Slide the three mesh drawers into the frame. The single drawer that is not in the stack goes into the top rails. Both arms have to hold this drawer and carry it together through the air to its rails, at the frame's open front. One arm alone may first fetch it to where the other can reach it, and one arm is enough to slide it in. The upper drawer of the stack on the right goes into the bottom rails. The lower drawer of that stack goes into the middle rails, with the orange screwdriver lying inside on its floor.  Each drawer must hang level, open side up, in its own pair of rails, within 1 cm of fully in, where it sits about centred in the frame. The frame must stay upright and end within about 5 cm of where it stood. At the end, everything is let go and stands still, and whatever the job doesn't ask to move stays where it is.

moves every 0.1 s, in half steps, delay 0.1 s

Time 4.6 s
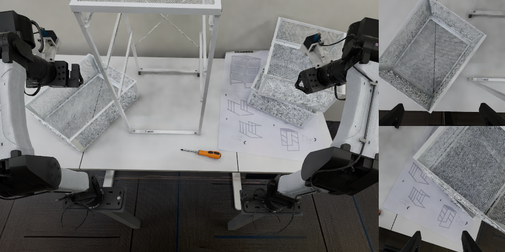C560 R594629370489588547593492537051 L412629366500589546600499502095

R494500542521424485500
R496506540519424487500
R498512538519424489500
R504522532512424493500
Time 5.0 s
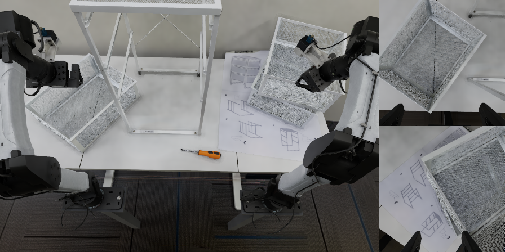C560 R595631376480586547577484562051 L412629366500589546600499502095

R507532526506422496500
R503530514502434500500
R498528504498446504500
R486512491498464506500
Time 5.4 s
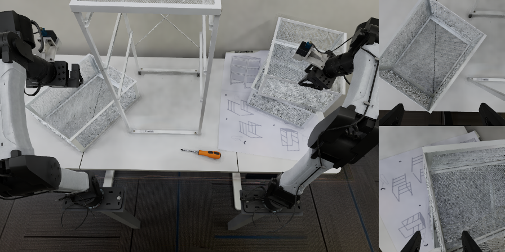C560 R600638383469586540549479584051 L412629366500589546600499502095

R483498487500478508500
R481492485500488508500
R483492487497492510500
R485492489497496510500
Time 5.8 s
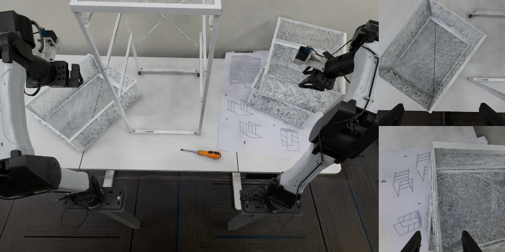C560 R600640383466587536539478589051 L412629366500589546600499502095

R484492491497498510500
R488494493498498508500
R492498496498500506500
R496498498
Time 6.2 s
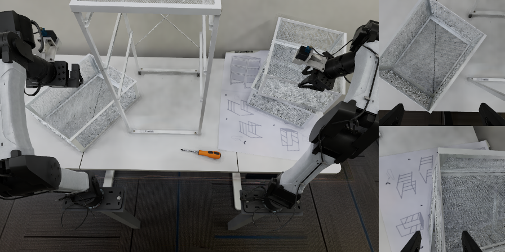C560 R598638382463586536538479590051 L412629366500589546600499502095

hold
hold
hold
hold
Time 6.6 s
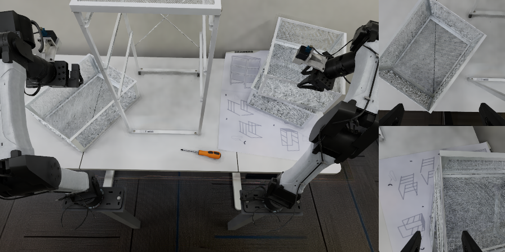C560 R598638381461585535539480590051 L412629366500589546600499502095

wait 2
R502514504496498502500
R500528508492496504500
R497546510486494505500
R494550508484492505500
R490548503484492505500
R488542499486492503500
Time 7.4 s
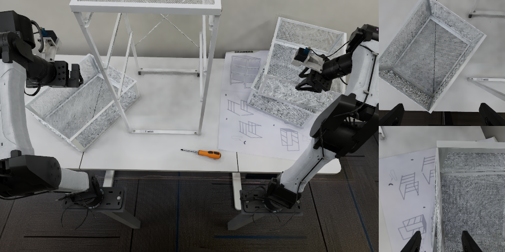C560 R599644383458586529539487591051 L412629366500589546600499502095

R486530497488492501500
R484528495490492501500
R486528493488492501500
R486530493488494501500
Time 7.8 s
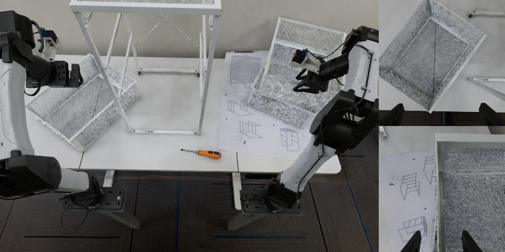C560 R598648384456586526537491592051 L412629366500589546600499502095

R486532493488494503500
R486532493488492501500
R486532493488492501500
R486526491488494501500
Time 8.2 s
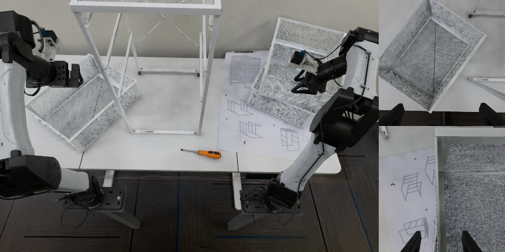C560 R598651385455586523536494593051 L412629366500589546600499502095

R488520491490494501500
R491516489492494500500
R491514489492494500500
R491512489494496500500
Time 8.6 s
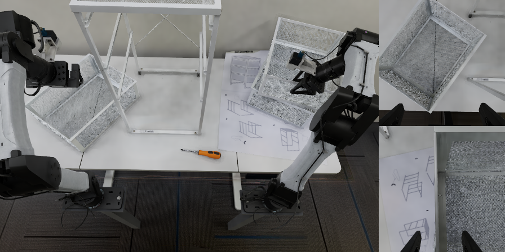C560 R598652385454586521536496593051 L412629366500589546600499502095

R491512489494496500500
R491512489494496500500
R494506492
R498502494
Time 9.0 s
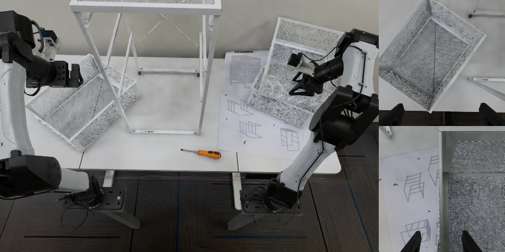C560 R597653384453586519535498594051 L412629366500589546600499502095

R500502496
hold
hold
hold
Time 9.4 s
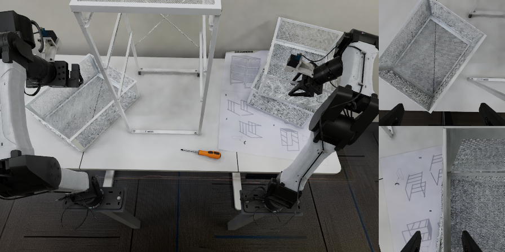C560 R596654384454587517534499594051 L412629366500589546600499502095

hold
hold
R500498500500500500460
R500498500500500500460
R500498500500500500468
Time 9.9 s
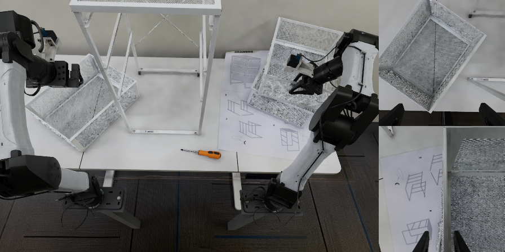C560 R596654384454587517534499594021 L412629366500589546600499502095

R500498500500500500488
hold
hold
hold
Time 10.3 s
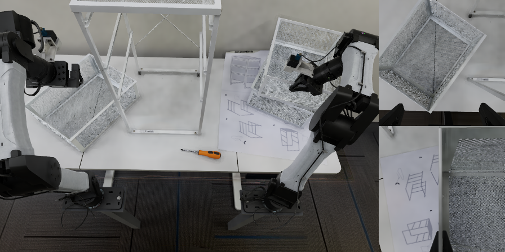C560 R596654383454587517534500594003 L412629366500589546600499502095

R501482510514498497497
R503464520526496493497
R506444530541494488497
R508422540557492485497
R504394536569494480497
R504366538584494475497
R494328530594500469497
R487298521602504466497
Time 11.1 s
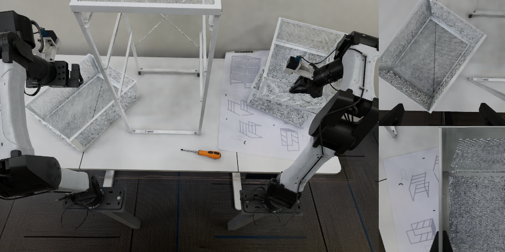C560 R594651380455587520535496594003 L412629366500589546600499502095

R465294508598512467497
R444304497590516471497
R427330488577520478497
R419350485567526488497
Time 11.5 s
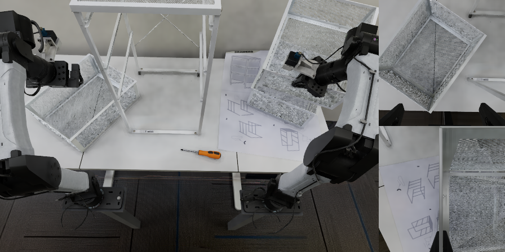C560 R586632371466585541540473588003 L412629366500589546600499502095

R421370484558532495497
R423378484554538501497
R425390480548540507497
R427400476543544512497
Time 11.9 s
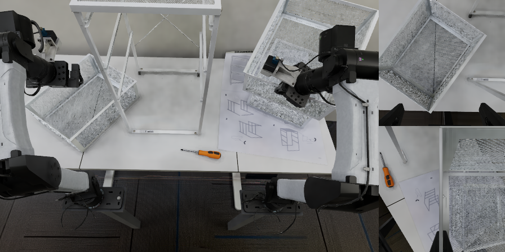C560 R567625357470585544547473584003 L412629366500589546600499502095

R431418476539544516497
R437434478533546520497
R441446481529548522497
R441454483527548526497
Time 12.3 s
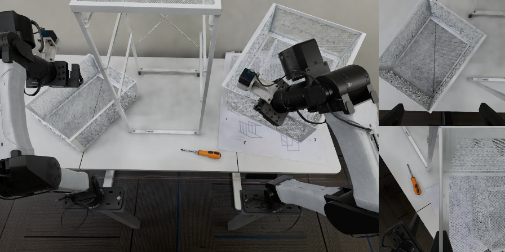C560 R549625341469587538553483583003 L412629366500589546600499502095

R437460482527546528497
R435462480524544531497
R431462476522542533497
R427462472520538535497
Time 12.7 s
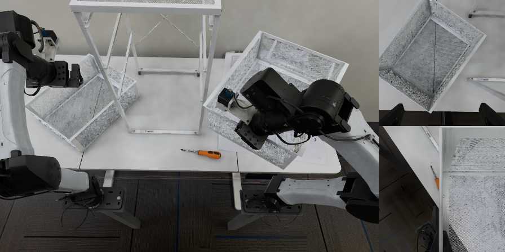C560 R536628324467590530557494582003 L412629366500589546600499502095

R422458470518536537497
R412456469518532539497
R406444465518526541497
R402430459517522547497
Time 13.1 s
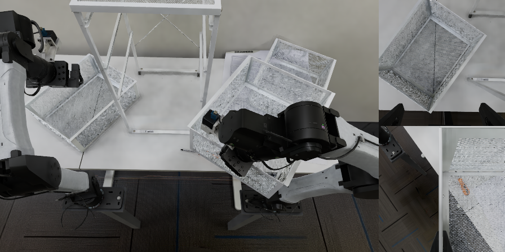C560 R525630307462589523559504581003 L412629366500589546600499502095

R407420449518516545497
R413418441518510543497
R419426435518506537497
R424436432516504533497
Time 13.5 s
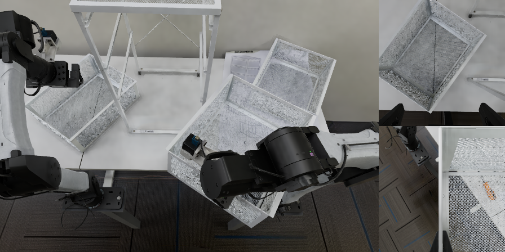C560 R512626289453586517555513583003 L412629366500589546600499502095

R424444430516500529497
R422448426516498529497
R414456427517494527497
R408462427519492525497
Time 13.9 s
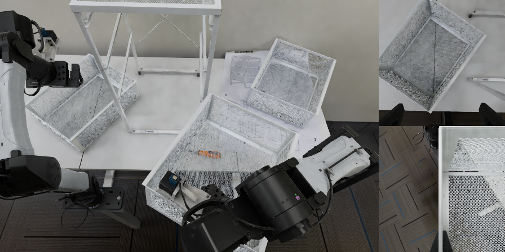C560 R502624269449585511547517587003 L412629366500589546600499502095

R395478438521490521497
R389494448523486517497
R383518475527484512497
R382534495530480508497
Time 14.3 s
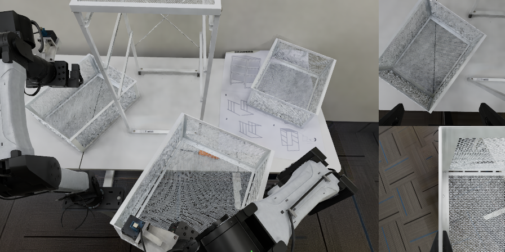C560 R488629253449586509541515590003 L412629366500589546600499502095

R387546524530478504497
R387552548532478504497
R406552577532472504497
R421556594530464506497
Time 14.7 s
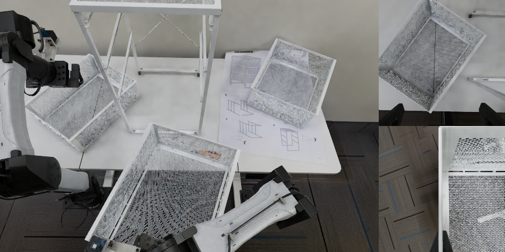C560 R473645252456589510533506594003 L411629366500589546600499502095

R455544594526460507497
R475512587519460515497
R479454557513470527497
R472410535510480537497
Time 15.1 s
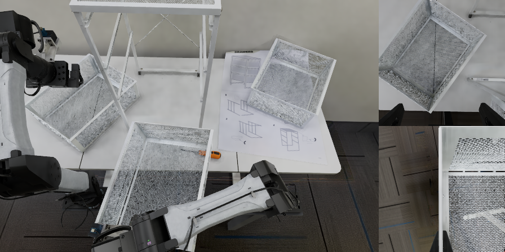C560 R471666264469595508518497598004 L411629366500589546600499502095

R463396522512488541497
R465406524514494539497
R470416530516498533497
R474418533516500531497
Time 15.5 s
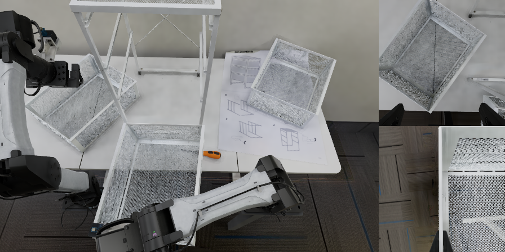C560 R470664263465594503511500599004 L411629366500589546600499502095

R474424533516502531497
R474434531515504527497
R476454531515508523497
R478476529515508515497
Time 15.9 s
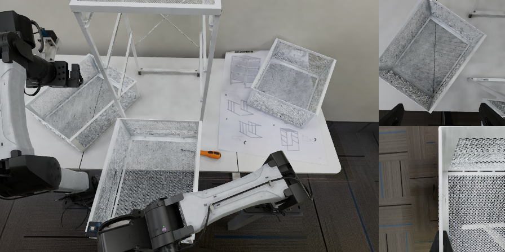C560 R469656264457590502508501600004 L411629366500589546600499502095

R485494525514508509497
R491502520512506503497
R493504514508504502497
R496504508
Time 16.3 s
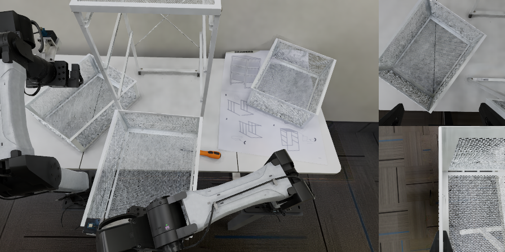C560 R467653266453588508510497599004 L411629366500589546600499502095

R496506504
R498506500
R500508500
R500508498
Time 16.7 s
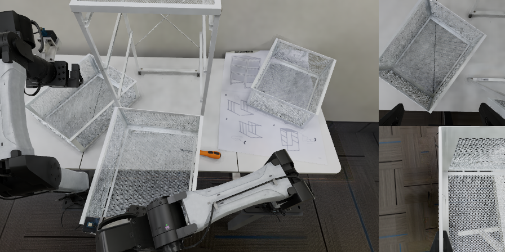C560 R467653267452587509511496599004 L411629366500589546600499502095

R500508500
R505504510
R509502521498498498497
R511500525496496498497
R515498527496494500497
R517490517494494500497
R518482507492492502497
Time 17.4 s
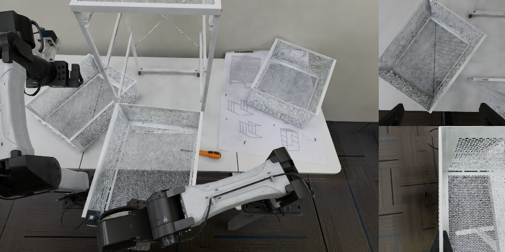C560 R466655271453587511512494599004 L411629366500589546600499502095

R516480501490492503497
R518486503488490501497
R518490503488492501497
R514492499488492499497
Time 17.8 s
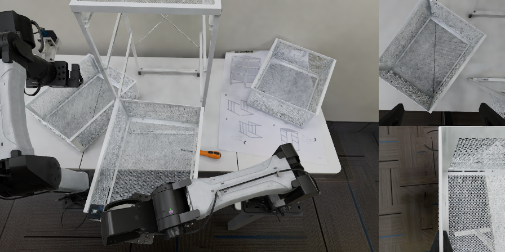C560 R468653274452587511510494599004 L411629366500589546600499502095

R511492491490492501497
R507492484490492501497
R507492482490494501497
R509492484490494501497
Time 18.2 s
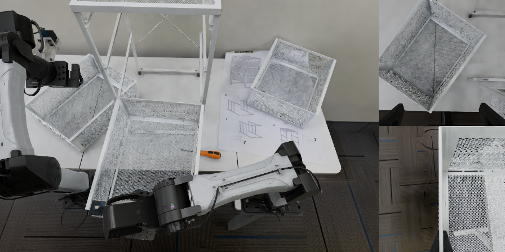C560 R468653276452587510510494599004 L411629366500589546600499502095

R509492484490494501497
R507492486490496501497
R505494488492496502497
R500498494
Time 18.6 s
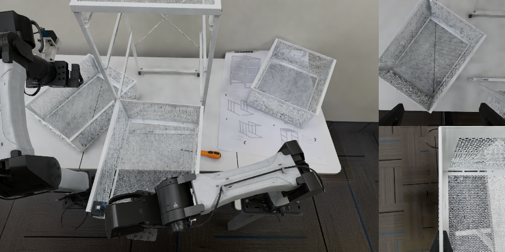C560 R469652274452587507508497600004 L411629366500589546600499502095

hold
hold
hold
hold
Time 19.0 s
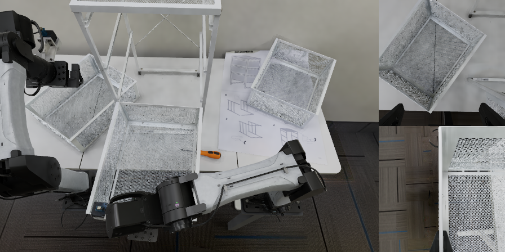C560 R470652273451587504507499600004 L411629366500589546600499502095

hold
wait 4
R500500506
R499498512502502498497
R499498518
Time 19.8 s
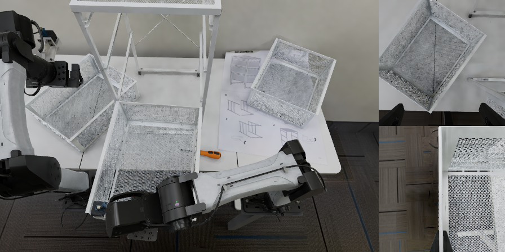C560 R469652274451587504507499600004 L411629366500589546600499502095

R497498518
R497498518
R493498514
R489496509500498500497
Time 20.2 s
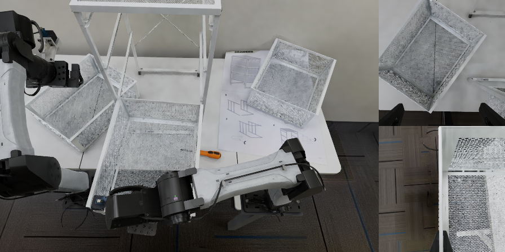C560 R469652277451587506509498600004 L411629366500589546600499502095

R488496505
R488496507498496500497
R487494509
R488494507498496502497
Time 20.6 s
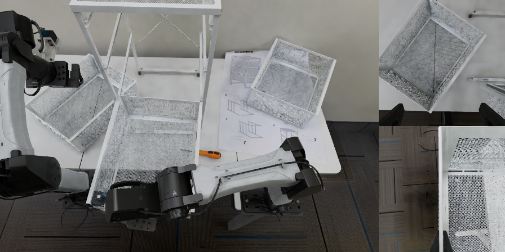C560 R468652280452587506508498600004 L411629366500589546600499502095

R492494508
R496494506498494504497
R498494506498494504497
R500494506498492504497
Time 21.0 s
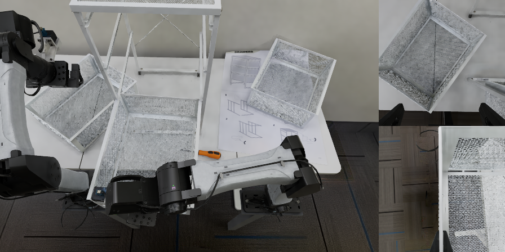C560 R468652282452588506508498600004 L411629366500589546600499502095

R502490504498492504497
R504488504498492506497
R504488504498494506497
R504488506498494506497
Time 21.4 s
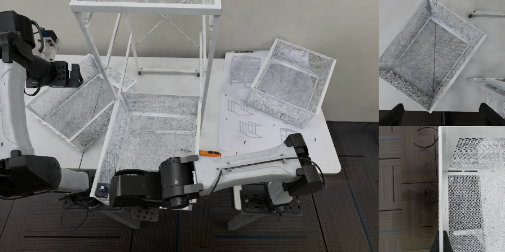C560 R470652284452588505506498600004 L411629366500589546600499502095

R500488504498496506497
R496488502498496506497
R494488498498496506497
R492490494498496506497
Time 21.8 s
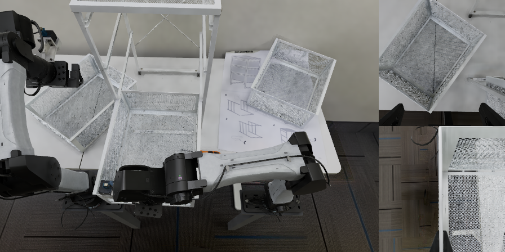C560 R471652286452588504505498600004 L411629366500589546600499502095

R492490494498498506497
R492490494498498506497
R492488494498498506497
R492490494498498506497
R492492496498498506497
